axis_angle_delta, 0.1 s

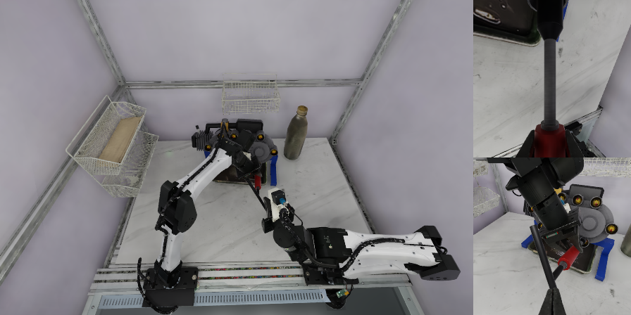R 176 -46 299, 92 33 -23, 34 -94 2, 0. L 341 -41 199, 5 -54 -84, 15 -83 54, 24. Camera -118 58 881, 64 -1 -77, -2 -100 0

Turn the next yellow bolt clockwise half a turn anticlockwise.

left position: 0.3 -0.2 -0.7; rotation: 0.46 0.80 -0.38 0.6; gripper: 0.0
